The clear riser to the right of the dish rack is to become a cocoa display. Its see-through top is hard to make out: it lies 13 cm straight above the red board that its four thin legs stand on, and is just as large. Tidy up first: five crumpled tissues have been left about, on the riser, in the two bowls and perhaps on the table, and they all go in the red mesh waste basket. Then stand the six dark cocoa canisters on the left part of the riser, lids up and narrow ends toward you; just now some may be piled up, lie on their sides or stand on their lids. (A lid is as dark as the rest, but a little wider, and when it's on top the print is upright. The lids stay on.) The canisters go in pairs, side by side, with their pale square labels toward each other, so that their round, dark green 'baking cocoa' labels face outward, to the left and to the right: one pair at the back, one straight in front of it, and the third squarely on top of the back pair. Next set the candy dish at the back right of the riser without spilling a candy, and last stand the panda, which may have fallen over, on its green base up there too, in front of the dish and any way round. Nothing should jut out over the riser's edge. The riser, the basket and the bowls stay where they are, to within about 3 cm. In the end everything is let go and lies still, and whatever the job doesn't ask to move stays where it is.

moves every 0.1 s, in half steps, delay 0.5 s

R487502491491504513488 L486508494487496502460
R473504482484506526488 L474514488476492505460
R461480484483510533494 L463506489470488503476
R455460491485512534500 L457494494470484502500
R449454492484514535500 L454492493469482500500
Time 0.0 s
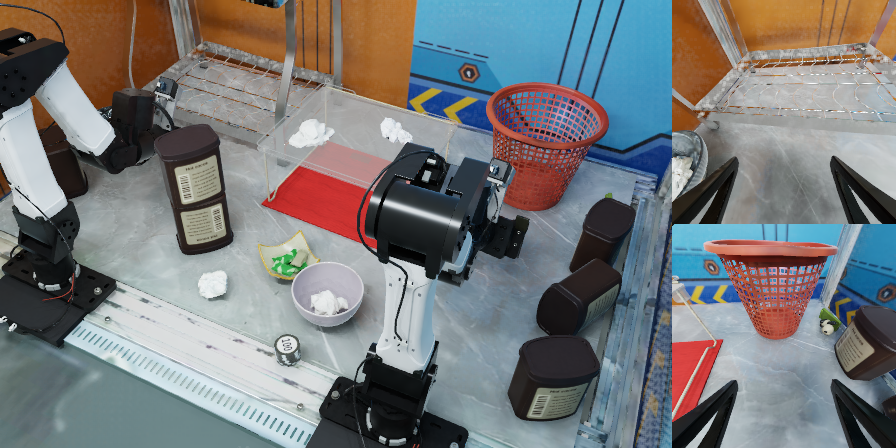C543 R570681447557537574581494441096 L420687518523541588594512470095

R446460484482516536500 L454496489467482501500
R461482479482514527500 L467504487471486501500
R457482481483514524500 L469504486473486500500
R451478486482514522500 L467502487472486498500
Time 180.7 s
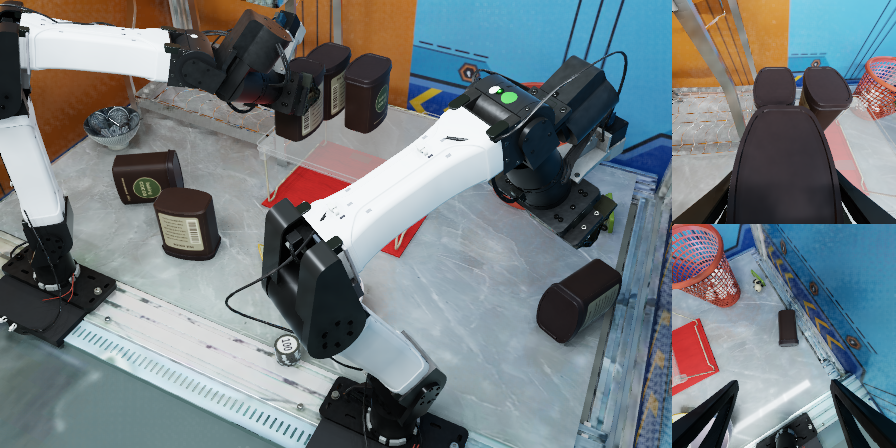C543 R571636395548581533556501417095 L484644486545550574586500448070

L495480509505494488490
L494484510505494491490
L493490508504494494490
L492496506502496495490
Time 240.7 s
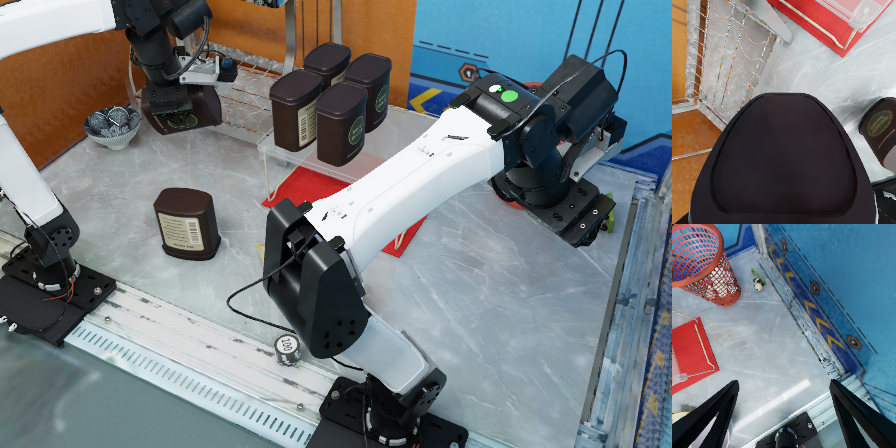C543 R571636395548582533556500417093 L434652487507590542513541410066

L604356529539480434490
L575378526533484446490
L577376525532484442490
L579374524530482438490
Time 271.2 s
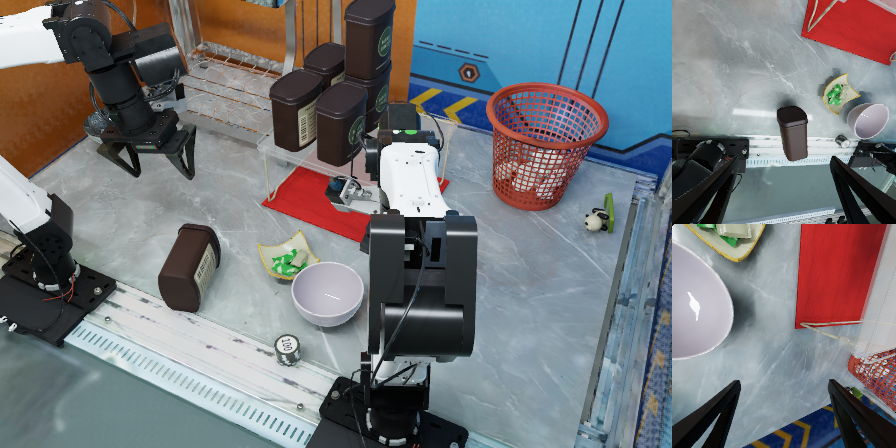C543 R526673424508592538544463582090 L434656441520598504594482470094

R575486548533540522500 L512510474503490512500
R551484544530528516500 L510506484504492509500
R553482545530526516500 L510504488504492507500
R561480546532526515500 L510506488504492507500
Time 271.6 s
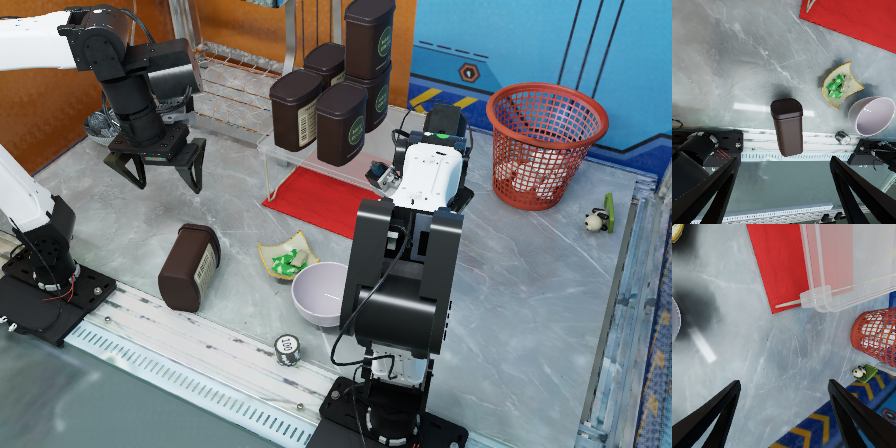C543 R539674427512590542566462565090 L437658436515599501595486471094

R560480544529524515500 L510506488505494506500
R569474546532526511500 L510508488505494506500
R575466552537526511500 L509508491505494506500
R580462554538526508500 L507508492505494506500
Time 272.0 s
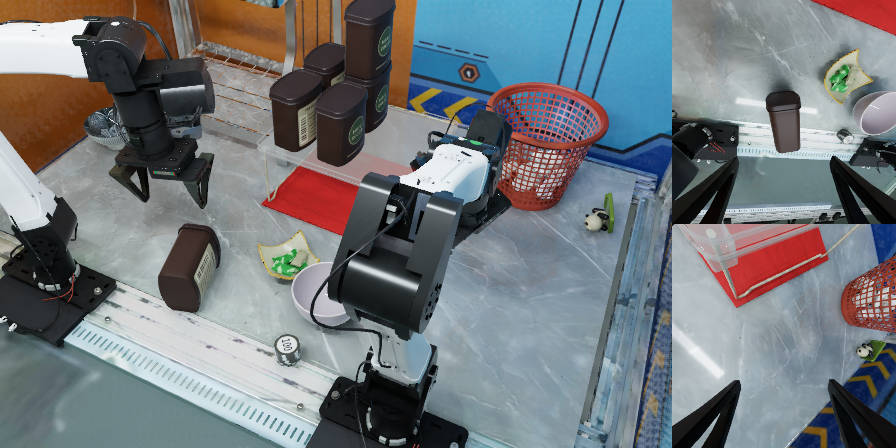C543 R552675430515588546581463545090 L439660431510599500596490474094

R585462556539526507500 L505510493505494506500
R586462558539524507500 L505510493505494506500
R593462557539524507500 L505512496505494506500
R597462557539522507500 L501514497506494508500
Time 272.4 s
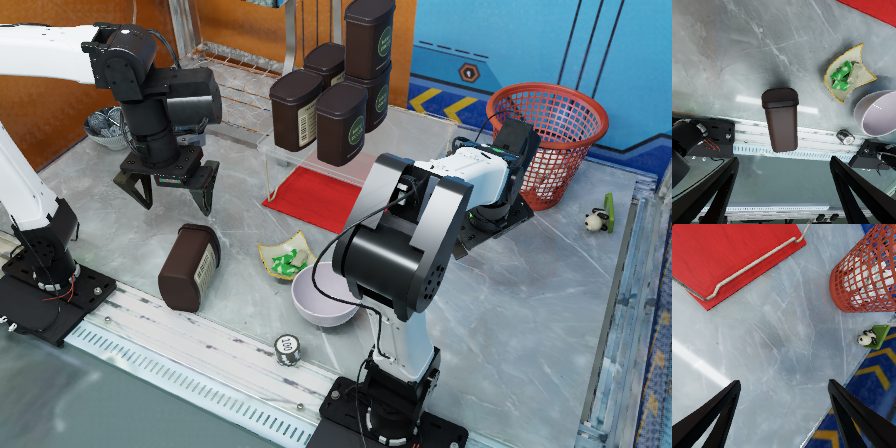C543 R560678431516587547588466532090 L441662428509600500596492475094

R597462557541520507500 L499516498506496508500
R596462555540518505500 L496518497506496508500
R569460549535512503500 L494516501506496508500
R570460548535510503500 L492516502506496508500
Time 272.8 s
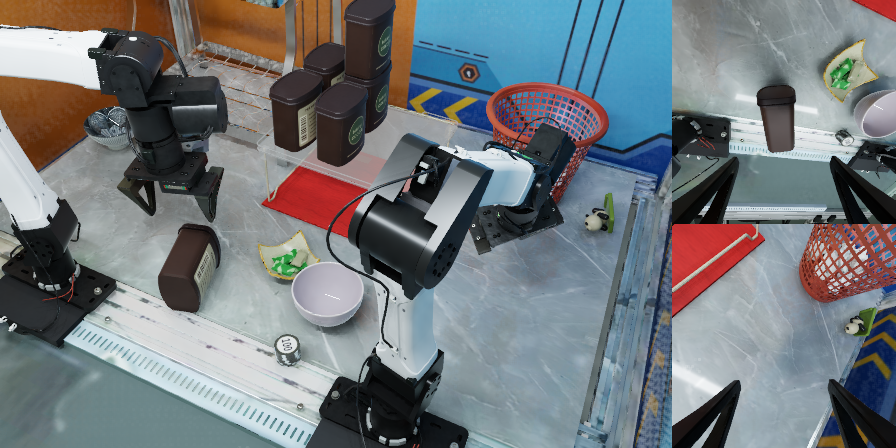C543 R573679434520583552594468515090 L442663426508600499597492477094

R577462549537512502500 L493516504506496508500
R594468552538514504500 L492520502507498510500
R599474552538514504500 L492520502505498511500
R595474553537512502500 L492520502505498511500
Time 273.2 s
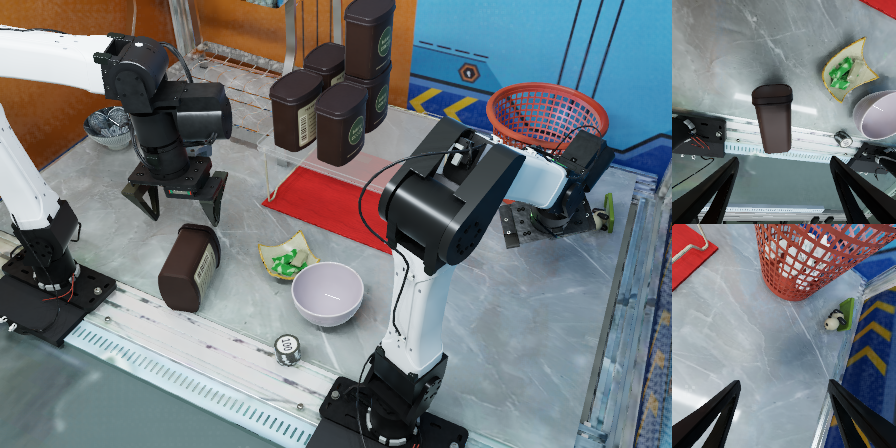C543 R587681438523579556596472500090 L443665425508600499597493478094

R588472552536510500500 L490518503507496510500
R564466544531506500500 L490516503506496508500
R554468542529504499500 L490516503506498508500
R548470539526502498500 L490516503506498508500
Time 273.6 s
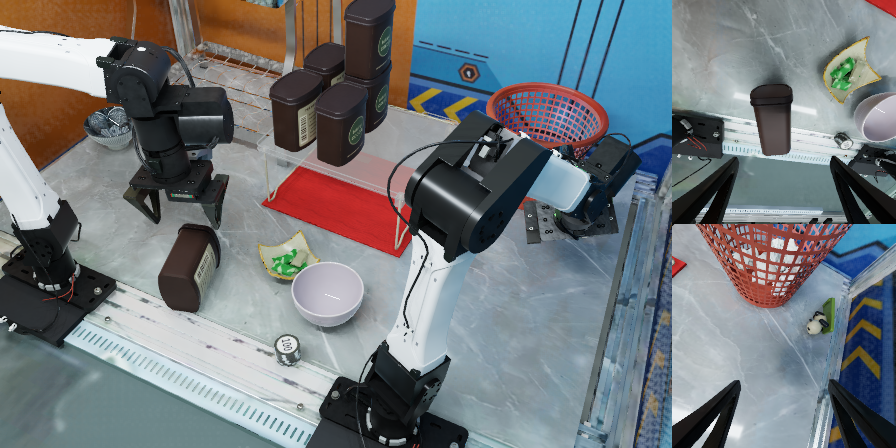C543 R598682442525575561596476490090 L444666425507600499598493479094

R548474539526502498500 L490514503506498508500
R544478534524502499500 L488514503506498508500
R536472529523502497500 L488512503506498508500
R530470530521500497500 L488512503505498511500
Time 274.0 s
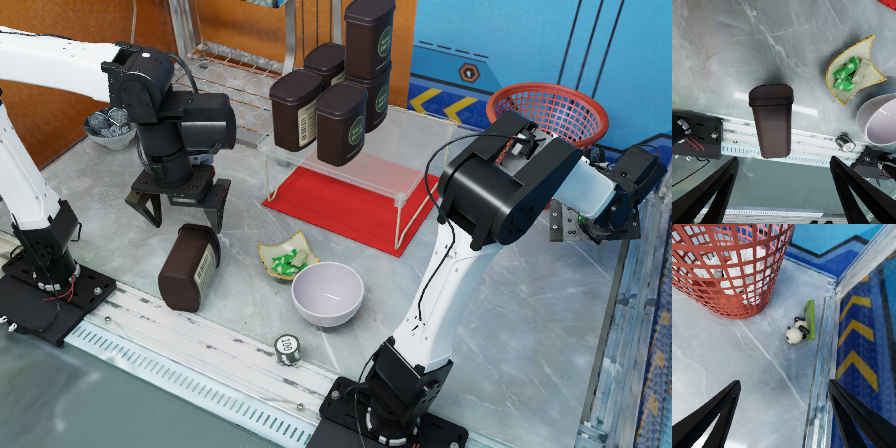C543 R609685446527571565596480482090 L444668425506600500598494480094

R526470530518500496500 L488510503505498511500
R526474530518498496500 L488512503507498510500
R522478527517498498500 L487510504506498508500
R520482528517498498500 L487510504506500508500
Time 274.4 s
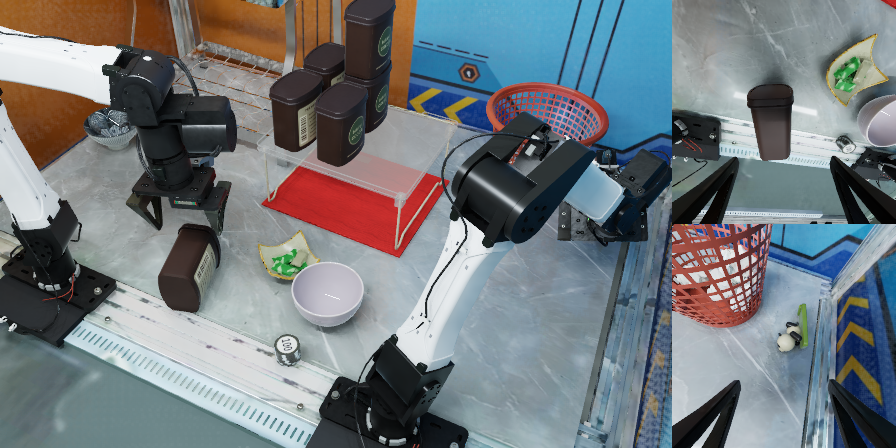C543 R613687448528569567596482479090 L444669425506600500598494480094

R519476526517498498500 L487510504506500508500
R519470526518498496500 L487508504506500508500
R517466525518498496500 L487508504506500508500
R516464523517498494500 L487506504506500508500
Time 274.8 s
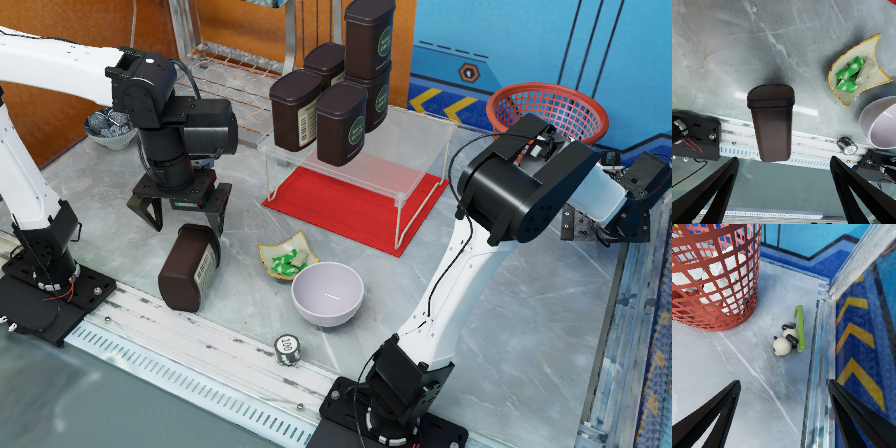C543 R615689449528568567596483478090 L444669425506600500598494481094

R516464523515498495500 L487506504506500508500
R515466522515496495500 L487506504506500508500
R515466522516496497500 L487506504506500508500
R514468520516496497500 L487506504506500508500
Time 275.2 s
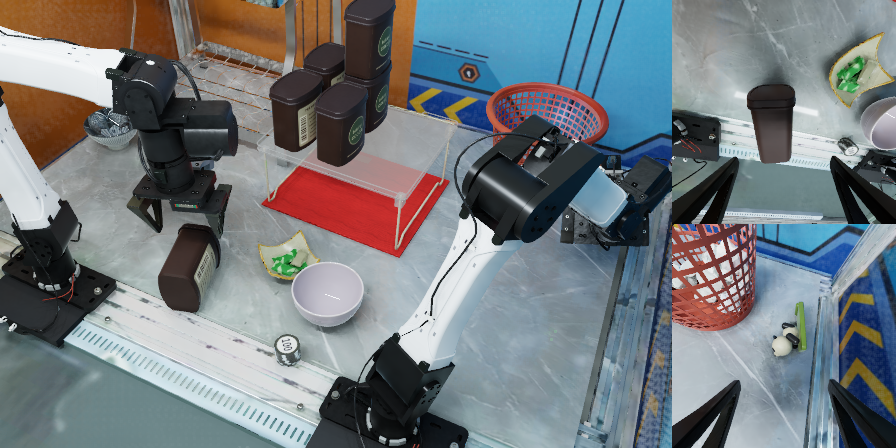C543 R616691450528569567596484477090 L444670425505600500598495481094

R512468521516496497500 L487506504504500509500
R512468521513498496500 L488506503504498507500
R514468520513498496500 L490504503503498505500
R514468520513498496500 L492502502
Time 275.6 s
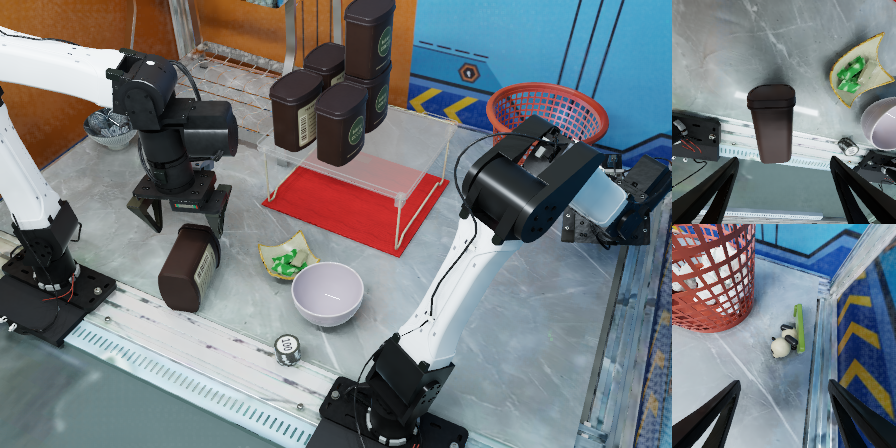C543 R616690450528568568596484477090 L444670425505600500598495481094

R514468520513498496500 L494502501
R514468520513498496500 L494500501
R514468520513498496500 L494500501
R511472519513498496500 L494500501
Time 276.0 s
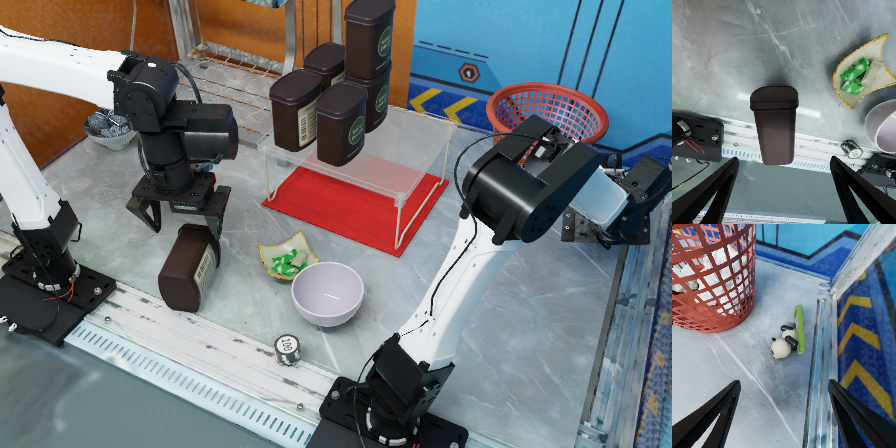C543 R616690450528568568596484477090 L443671425504600502598497481094

R506482513511498499500 L496500500
R503492505506498499500 L496500500
R502496504 L496500500
R503498501
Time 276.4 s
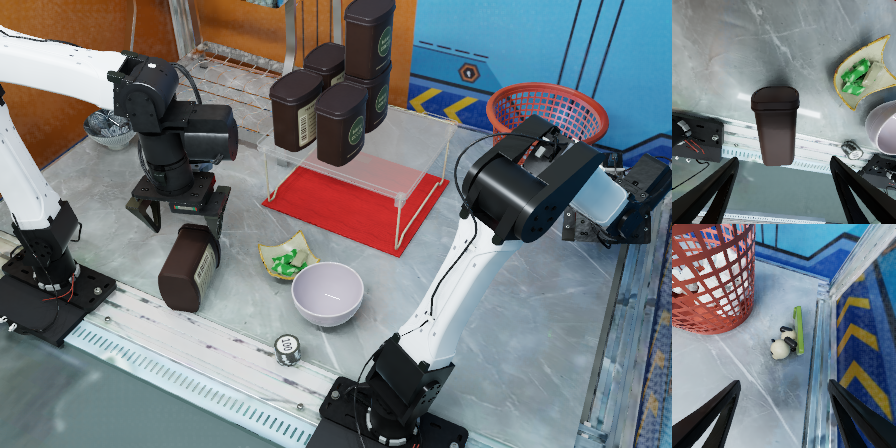C543 R617689451528567568596483477090 L443671425504600502598497481094

hold
hold
R511512513502502499484 L498522496499498498500
R517524525504506498484 L499546494499496494500
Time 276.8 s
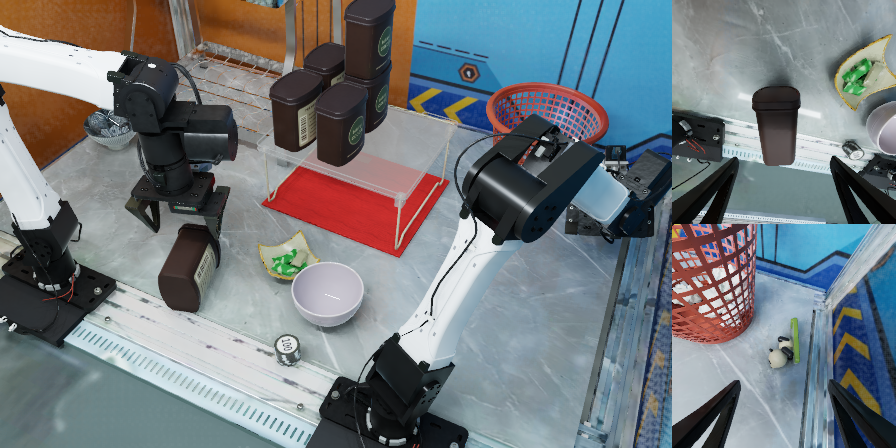C543 R617687453529564571596483477090 L443671425503600502598497481094

R519540535504504498491 L502566495499498494500
R519544535 L514562497499498489500
R514528533 L526540498499500485500
R512518530 L529534499499500485500
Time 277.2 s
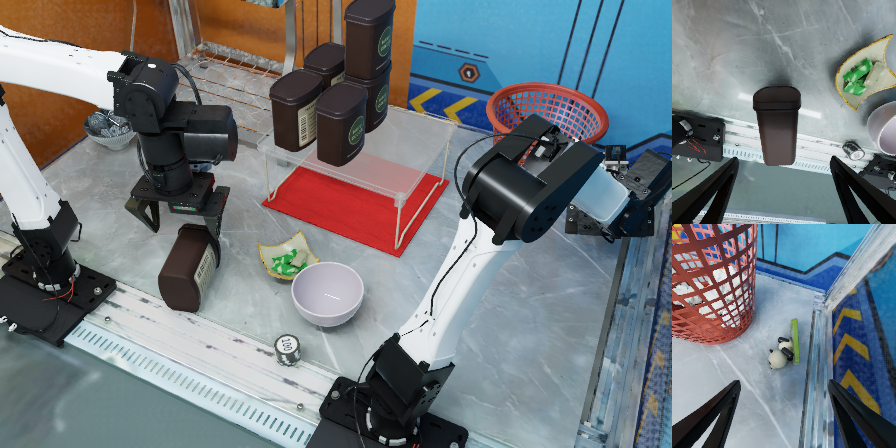C543 R618687453529564572596483477087 L442671425503600502598498481094

R512510525 L524532499498500487500
R513510522 L518534500498500492500
R509514518499502498500 L514530502499500494500
R504510513 L516520501
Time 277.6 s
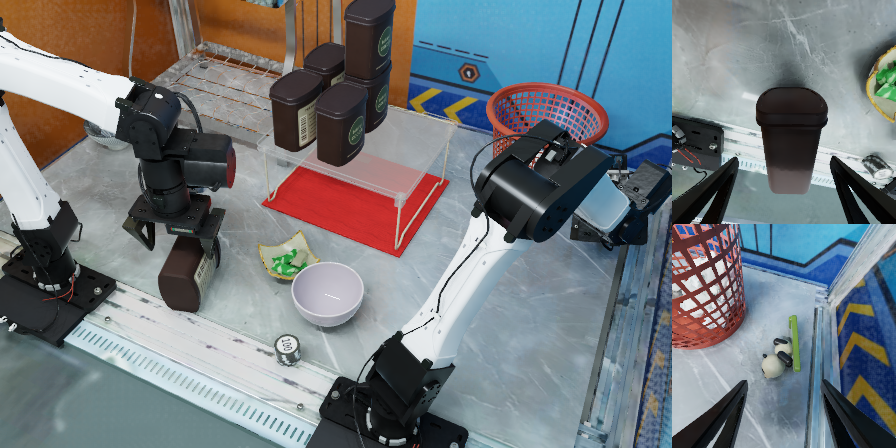C543 R620695457528563572596485476075 L439683425500600502598501482094

R503508512 L512514501
R503508510 L509514500498500496500
R501512511 L503516501
R501514511 L500518500500500500500
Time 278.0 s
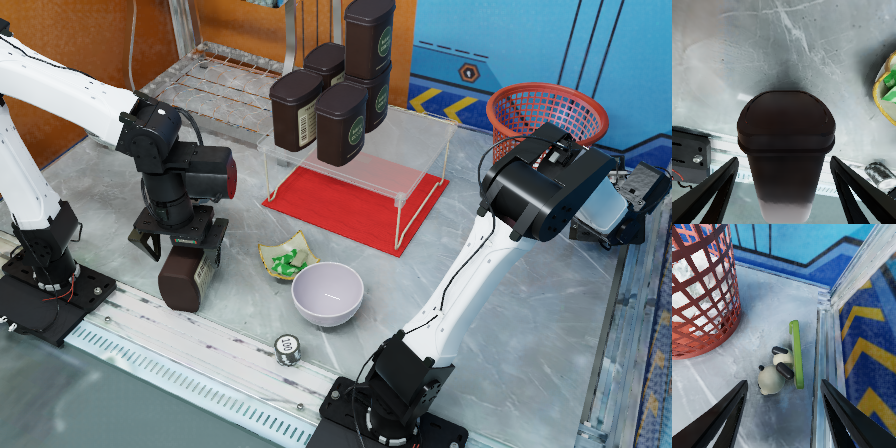C543 R622696460529562573596484475075 L440687425502600502598499482094

R502514513 L500518500500500500500
R503508510 L503512501
R502504508 L505506502
R501502506 L507502501
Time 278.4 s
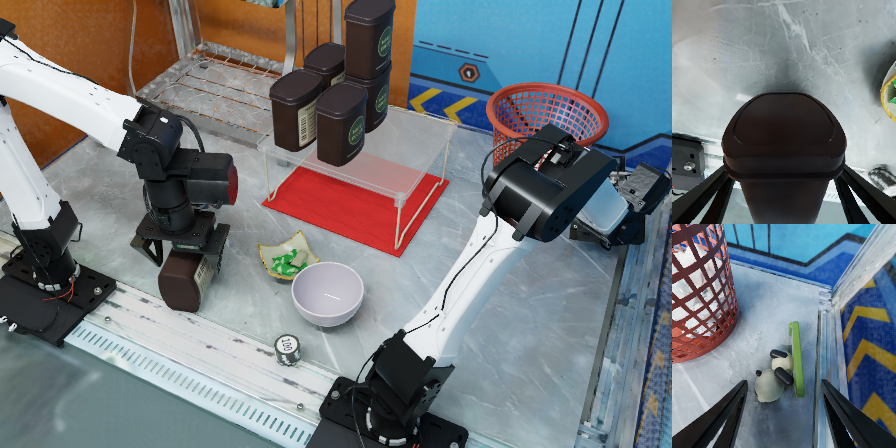C543 R623698461529562573596485475075 L441690425502600502598498482095

R501502506 L507502501
R501502506 L507502501
R500502504 L507502501
R500502504 L505502502
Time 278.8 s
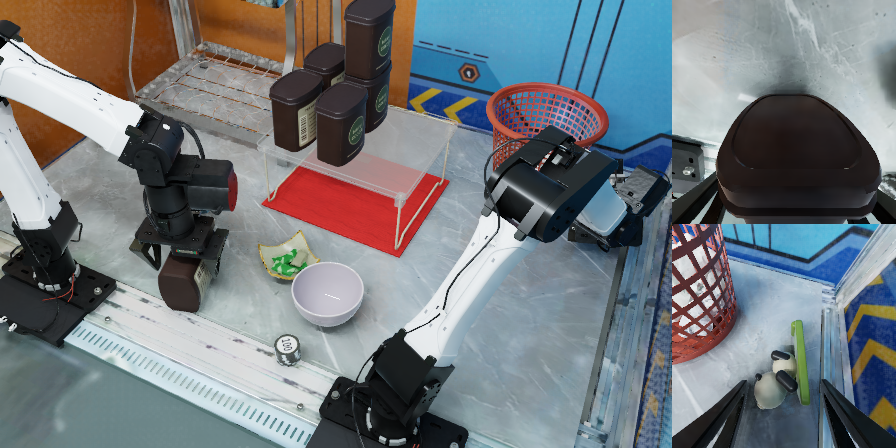C543 R622700462528562573596485476075 L439692425501600502598500482095

R502502504 L505502502
R502502504 L505502502
R500502504 L505502502
R500502504 L505502502
R500502504 L504502500
R502502504
R500502504
R500502504
hold
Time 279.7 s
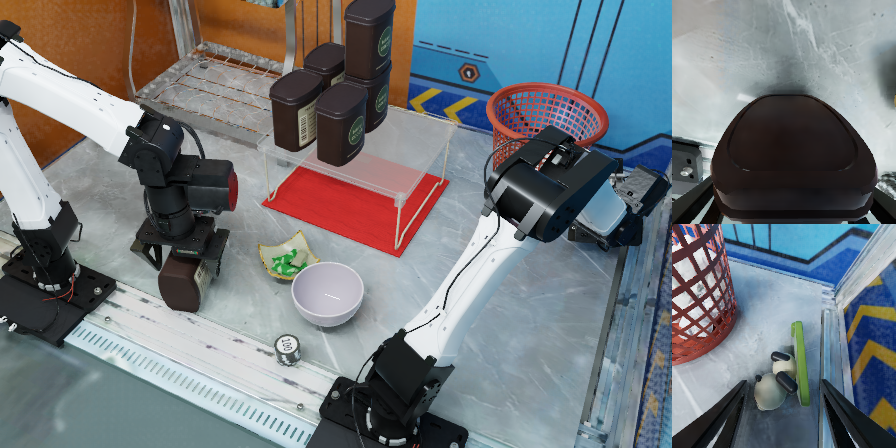C543 R623699462528562573596485476075 L440692425501600502598499482095

hold
hold
R501500502500500500460 L500500500500500500460
R500500500500500500460 L500500500500500500460
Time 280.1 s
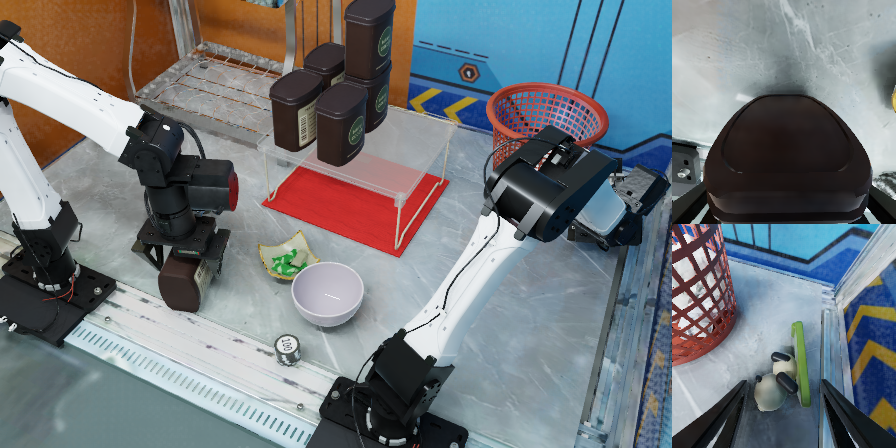C543 R622699462529562573596485475075 L440692425502600502598498482095

R501500497500500500460 L500500500500500500460
R500500496501500502460 L500500500500500500460
R499500498501500502460 L500500500500500500460
R501500497501500502460 L500500500500500500460
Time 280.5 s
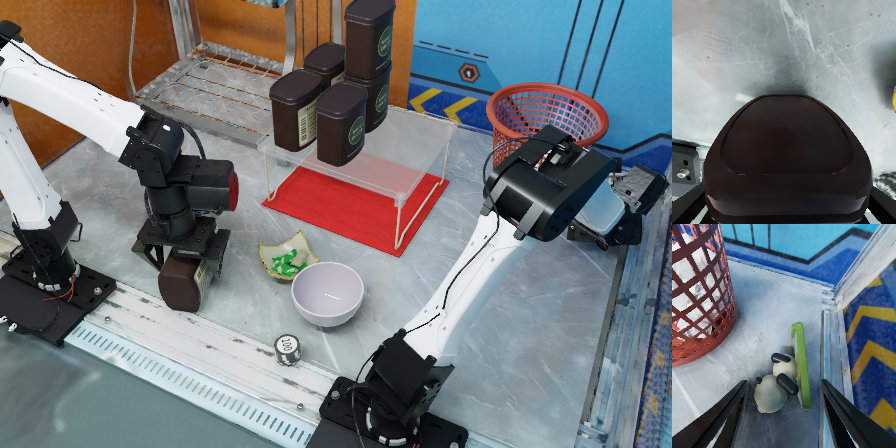C543 R622699463529562572595484475066 L440692425502600502598498482085

L494474501501504502490
L487446504504506503490
R496492491 L496418511508514494490
R489486483 L513396518510522479490
